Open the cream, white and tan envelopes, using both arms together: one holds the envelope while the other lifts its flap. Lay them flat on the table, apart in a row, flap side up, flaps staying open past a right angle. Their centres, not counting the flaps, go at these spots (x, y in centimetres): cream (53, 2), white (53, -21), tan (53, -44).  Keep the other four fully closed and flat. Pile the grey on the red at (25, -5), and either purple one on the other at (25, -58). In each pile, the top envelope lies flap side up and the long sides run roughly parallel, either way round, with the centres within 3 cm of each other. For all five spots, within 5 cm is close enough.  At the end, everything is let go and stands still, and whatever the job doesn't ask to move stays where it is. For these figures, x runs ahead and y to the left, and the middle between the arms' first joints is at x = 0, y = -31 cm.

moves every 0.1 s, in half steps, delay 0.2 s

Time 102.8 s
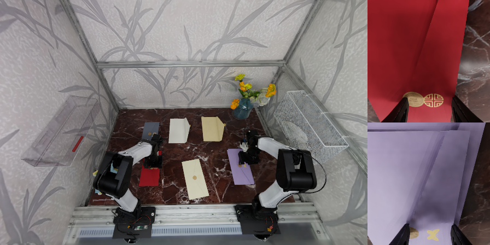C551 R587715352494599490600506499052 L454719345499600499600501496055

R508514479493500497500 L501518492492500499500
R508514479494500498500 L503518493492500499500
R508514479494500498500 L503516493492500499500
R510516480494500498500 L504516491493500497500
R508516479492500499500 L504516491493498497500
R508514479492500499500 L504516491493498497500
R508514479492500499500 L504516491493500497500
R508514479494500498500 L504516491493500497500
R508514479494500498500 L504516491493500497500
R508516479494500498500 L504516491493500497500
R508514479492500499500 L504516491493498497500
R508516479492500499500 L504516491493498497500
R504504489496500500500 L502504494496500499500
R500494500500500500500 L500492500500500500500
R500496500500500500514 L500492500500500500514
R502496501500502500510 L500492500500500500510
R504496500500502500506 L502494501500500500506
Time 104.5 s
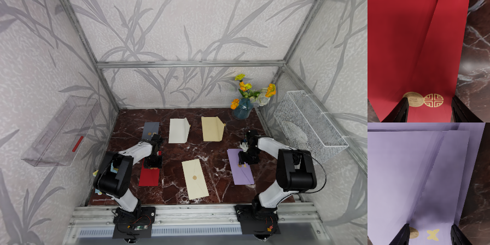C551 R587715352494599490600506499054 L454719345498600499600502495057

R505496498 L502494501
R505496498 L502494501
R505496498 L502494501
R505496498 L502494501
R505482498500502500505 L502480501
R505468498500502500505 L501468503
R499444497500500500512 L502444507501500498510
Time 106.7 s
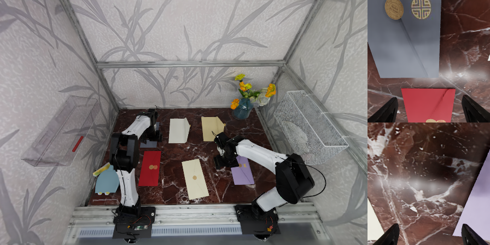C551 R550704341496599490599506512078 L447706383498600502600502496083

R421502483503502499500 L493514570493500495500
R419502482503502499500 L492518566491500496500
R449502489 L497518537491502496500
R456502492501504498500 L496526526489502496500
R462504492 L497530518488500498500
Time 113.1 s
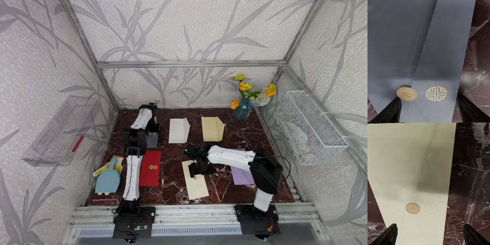C551 R518708332497599490599505515083 L443719404499600496600500496071

L502584471478496500488
L500584472479496498488
L496556481487496499488
L497528492496496499488
L495502502503496499488
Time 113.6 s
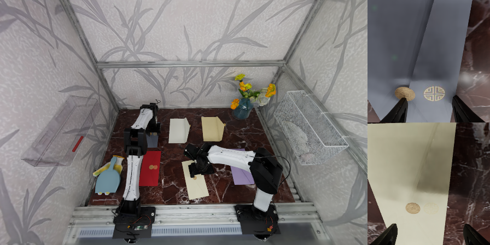C551 R518708332497599490599505515083 L445719404499600496600501496057

L498474512511496498488
L497448503508496497488
L498422495505496498494
L502412473505496498494
L508406452507498498494
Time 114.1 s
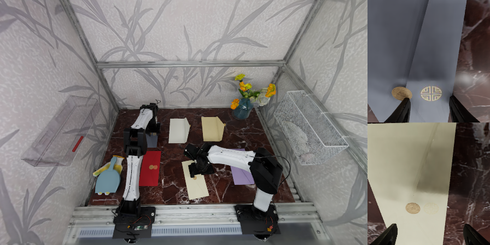C551 R518708332497599490599505515083 L444718404499600497600501496050

L511426425504498500504
L518442424509498499500
L520464431513498501500
L524476436513500499500
L529478440515500499500
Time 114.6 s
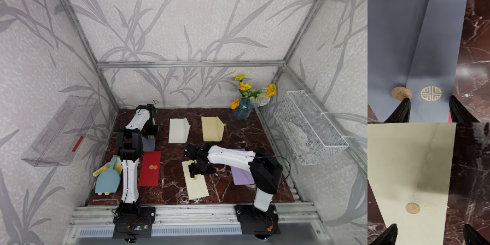C551 R518708332497599490599505515083 L444710390500600493600500497051

L528478442515500499500
L527476442515498499500
L523476438515498499500
L522480436515498499500
L523482434513498499500
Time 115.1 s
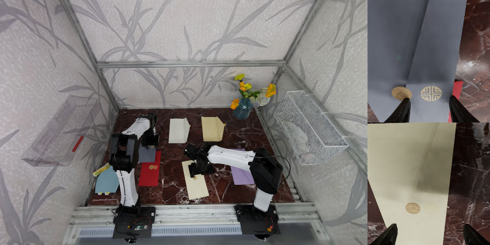C551 R518708332497599490599505515083 L447710372499600493600500496051

L522484436513498499500
L522486436513498499500
L522490436511498498500
L522492438511498498500
L518492464510496497500
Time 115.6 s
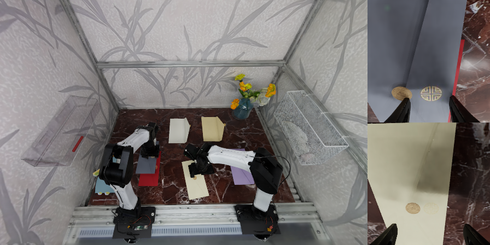C551 R518708332497599490599505515083 L450711355499600494600501495051

L516504476509496499500
L513514483509496499500
L512514481509498499500
L510512491509498499500
L511508504511498498500
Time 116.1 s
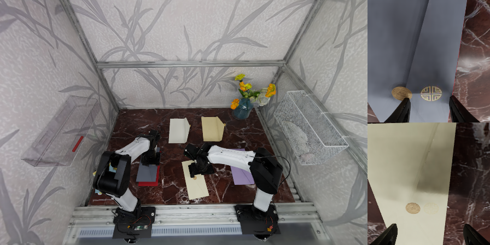C551 R518708332497599490599505515083 L452714345499600494600501495051

L510510508511498498500
L509510505509498499500
L509506505507498498500
L508506501504498500500
L505508493502498501500
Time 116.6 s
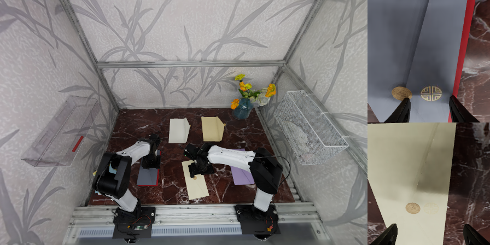C551 R518708332497599490599505515083 L452718344500600496600500495050

L504512489499498502500
L504512489
L504512489
L504512489
L504512489
L504512489
L504512489
L504512489
L504512489
L504512489
L502500494
L499490502500500500500
L499490502500500500514
L500490504500502500510
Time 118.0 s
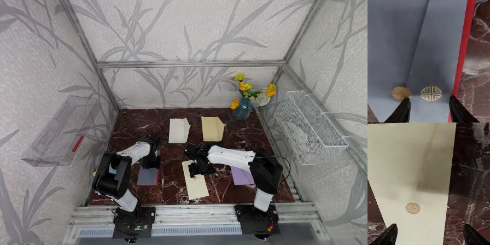C551 R518708332497599490599505515083 L452718344499600497600500496050

L503492503502502501506
L501492503
L501492503
L501492503
L501492503
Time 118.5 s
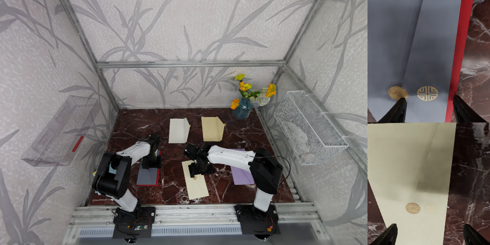C551 R518708332497599490599505515083 L452718344500600497600499495061

L501478503502502501506
L501464503502502501506
L506440502504504500511
L511420500508506497508
L528428487516516491500
L546448470521528484500
L559474458524536481494
